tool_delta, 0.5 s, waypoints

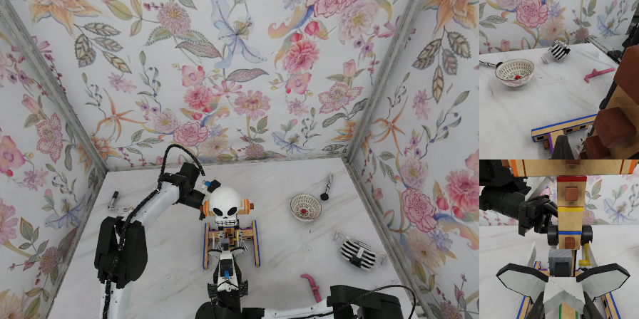R -52 694 285, -8 11 99, 100 3 8, 29. L -47 703 447, 94 27 -21, -22 -2 -98, 0. Camera 866, -2 72 70, 100 2 0

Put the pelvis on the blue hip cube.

R506513506493503499472 L510504496501499502500
